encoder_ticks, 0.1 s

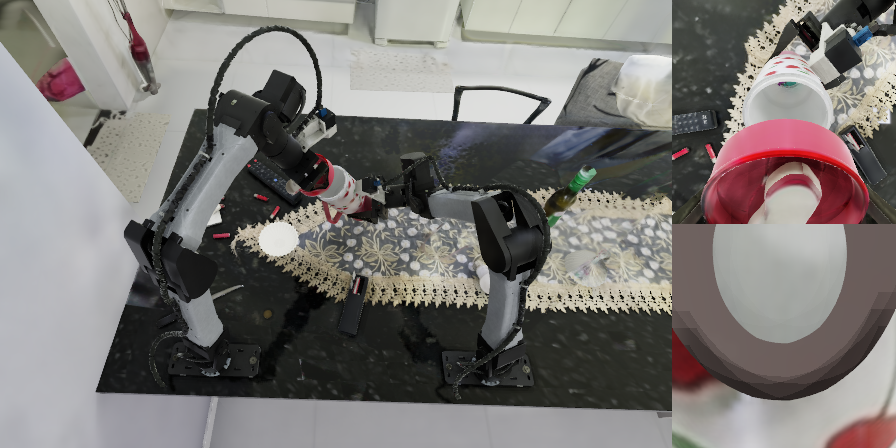R joints 23 117 68 11 -56 -51, 387 4 104, 9 94 -34, 96 2 29, 77. L joints -27 101 117 -82 14 16, 326 102 287, 26 -40 -88, -73 -68 9, 88. Camera -176 44 892, 53 0 -85, 3 -100 2
2310,3377,2826,2168,1414,1471,77,1745,3193,3381,1116,2206,2229,88

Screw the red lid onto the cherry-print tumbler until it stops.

2310,3377,2826,2168,1414,1471,36,1742,3198,3388,1131,2223,2195,46
